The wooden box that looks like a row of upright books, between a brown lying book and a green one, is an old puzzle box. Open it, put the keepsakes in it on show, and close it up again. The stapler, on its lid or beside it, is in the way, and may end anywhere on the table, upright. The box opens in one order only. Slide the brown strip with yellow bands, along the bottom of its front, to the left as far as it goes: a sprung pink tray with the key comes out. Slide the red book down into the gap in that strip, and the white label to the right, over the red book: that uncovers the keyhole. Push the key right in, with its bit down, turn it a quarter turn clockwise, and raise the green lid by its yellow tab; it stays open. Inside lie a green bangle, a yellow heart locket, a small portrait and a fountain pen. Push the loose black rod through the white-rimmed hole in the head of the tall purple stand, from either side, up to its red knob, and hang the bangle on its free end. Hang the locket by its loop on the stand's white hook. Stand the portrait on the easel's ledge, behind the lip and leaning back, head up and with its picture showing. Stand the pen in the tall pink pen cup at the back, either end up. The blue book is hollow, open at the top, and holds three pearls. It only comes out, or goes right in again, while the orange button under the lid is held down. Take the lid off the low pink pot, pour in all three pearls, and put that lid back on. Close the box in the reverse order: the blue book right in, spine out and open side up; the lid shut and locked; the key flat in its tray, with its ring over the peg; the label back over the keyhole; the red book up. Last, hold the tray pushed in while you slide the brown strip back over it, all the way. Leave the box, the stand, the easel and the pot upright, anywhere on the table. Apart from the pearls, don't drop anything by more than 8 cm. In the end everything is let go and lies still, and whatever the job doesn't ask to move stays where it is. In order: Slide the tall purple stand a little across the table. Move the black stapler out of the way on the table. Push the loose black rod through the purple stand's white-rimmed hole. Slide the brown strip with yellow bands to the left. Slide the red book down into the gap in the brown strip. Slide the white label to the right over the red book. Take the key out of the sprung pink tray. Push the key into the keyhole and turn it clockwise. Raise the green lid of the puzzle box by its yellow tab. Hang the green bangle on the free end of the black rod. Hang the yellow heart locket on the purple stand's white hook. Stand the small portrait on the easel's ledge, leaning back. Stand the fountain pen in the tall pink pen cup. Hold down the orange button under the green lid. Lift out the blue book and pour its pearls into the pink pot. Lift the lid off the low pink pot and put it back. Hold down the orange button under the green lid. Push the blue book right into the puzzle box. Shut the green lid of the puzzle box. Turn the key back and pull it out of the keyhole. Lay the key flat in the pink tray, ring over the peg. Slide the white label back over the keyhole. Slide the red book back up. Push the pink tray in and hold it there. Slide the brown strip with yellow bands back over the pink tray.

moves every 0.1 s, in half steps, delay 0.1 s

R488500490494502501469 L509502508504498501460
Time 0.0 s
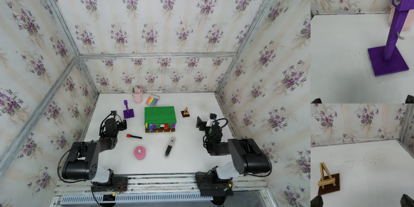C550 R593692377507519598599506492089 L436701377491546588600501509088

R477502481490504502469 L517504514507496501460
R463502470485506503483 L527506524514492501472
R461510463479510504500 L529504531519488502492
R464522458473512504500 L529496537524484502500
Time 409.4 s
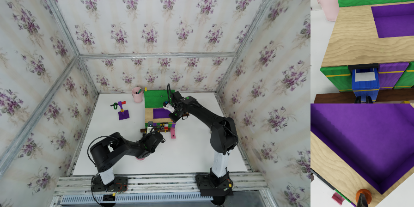C550 R535694374480596518570501571000 L496707362497542591600503502008

R505530497494500495500 L503500505
R505530497494500495500 L503498505
R505530497494500495500 L502498507
R505530497494500495500 L502496507
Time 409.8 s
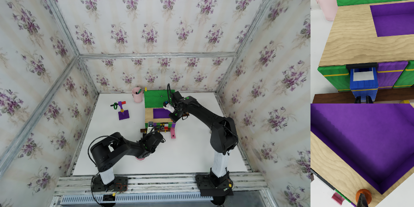C550 R535694374480596518570501571000 L496707362498542591600503501008

R505530497494500495500 L502496507
R505530497494500495500 L501496508
R505530497494500495500 L501496511
R505530497494500495500 L501496511
R505530497494500495500 L501496511
R505530497494500495500 L501496511
R505530497494500495500 L501496511
R505530497494500495500 L501496511
R505530497494500495500 L501496511
R505530497494500495500 L501496511
R505530497494500495500 L501496511
R505530497494500495500 L501496511
R505520497495500496500 L500496510501498496526
R504512495497500497500 L501494508501498496526
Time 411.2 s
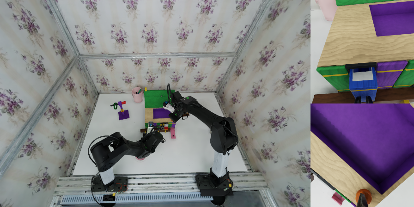C550 R535694374480596518570501571000 L496707363497543590600503501026

R505490494503502500500 L503492500501498496513
R503466493507504503500 L503494487
R520446485518510509500 L493482464
R535430479526516513500 L483466445
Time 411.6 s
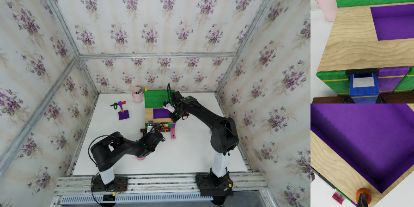C550 R536692372478595521571501570000 L496706362498543590600501501033

R543442478524518512500 L468442456
R539446493525518510500 L455426482
R534462499522518510500 L445426504498494506500
R527478499518514507500 L451452507494494508500
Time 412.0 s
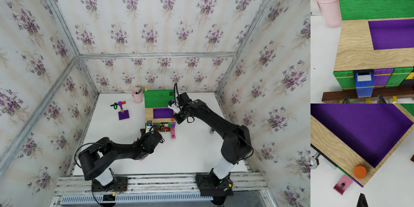C550 R542687369476592530576498565000 L493695360499541591600498502033

R528480497516514505500 L468452518492498509500
R530474498518514507500 L480448528492502509500
R535472498519516508500 L481438539492502507500
R530470498518514507500 L485446529493504505500
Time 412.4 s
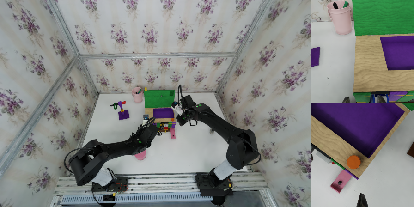C550 R547687367476590535579498561000 L489685368496542591600499504033

R538470495521518509500 L487446526493504505500
R550470489524522512500 L487446528493506505500
R566472482528526513500 L487436538493504505500
R553466492527522511500 L489448530496504505500
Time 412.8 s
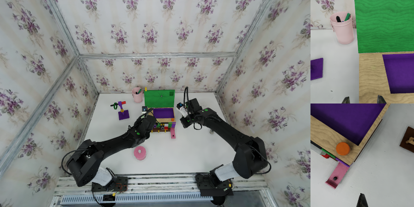C550 R554687364476588542584497554000 L488676374497543590600499504033

R548464495528520513500 L493454531493504505500
R552468496528522513500 L495462535491504508500
R564474485528526513500 L492454548489504507500
R549470491525522510500 L495466535492504507500
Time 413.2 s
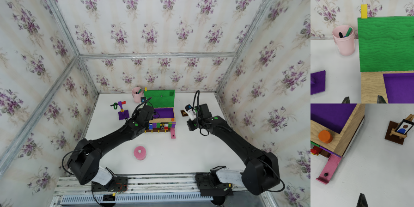C550 R563685361477582553590496544000 L487666382497542591600498504033

R548468492527520511500 L500474536491504505500
R552472493528522513500 L504478542489504507500
R567476484528526513500 L508470558489504507500
R550472489525520510500 L503476544491502505500
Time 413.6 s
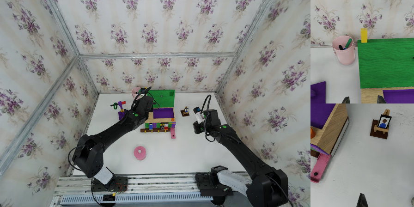C550 R572684357481575563594496533000 L487659392498544590600499503033

R545468492527518511500 L504480542491502505500
R540474491526516513500 L507488539491502505500
R544480487524516512500 L506488543492502504500
R537476489522514510500 L503494538492502504500
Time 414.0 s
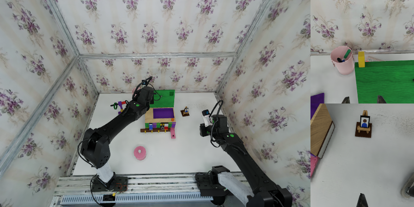C550 R582683354486568572598497521000 L489653402498544590600499503033

R518476497519508508500 L501500518492502504500
R511478499517506508500 L501508514493502505500
R508482499515504507500 L501516511493502505500
R513482497513504506500 L500520516495502503500
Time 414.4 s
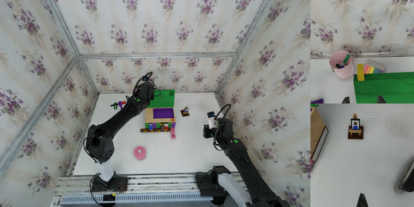C550 R585682353487564575598499517000 L489653406498546589600500503033

R511482499513504506500 L499518514
R508482499513504506500 L500514513
R504484501512502504500 L502504510
R502484501510502503500 L502502510
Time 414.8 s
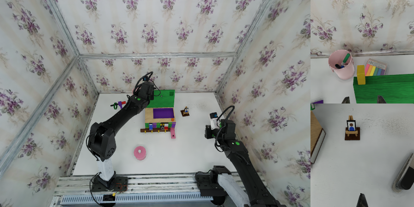C550 R587682353488563577599500515000 L489656408497547588600501502033

R497482503510500503500 L501502511
R497484503510500503500 L501502511
R497484503510500503500 L501502508
R497484503510500503500 L503498505
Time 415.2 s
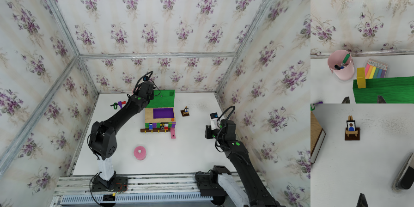C550 R587682353488563577599500515000 L488657409497548588600502502033

R500484503509500502500 L503494503
R500484503509500502500 L503492503
R500484503509500502500 L503494503
R497484503510500500500 L503494503
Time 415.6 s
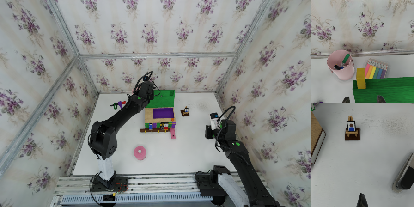C550 R587682353488563577599501515000 L488657410498548588600502502033

R497484503510500500500 L502494501
R497484503510500500500 L502494501
R500484503510502500500 L502494501
R500484503510502500500 L502494501
R500484503510502500500 L503494503
R500484503510502500500 L504494501
R500484503509502502500 L503496500
R500486503507502501500
R500492503
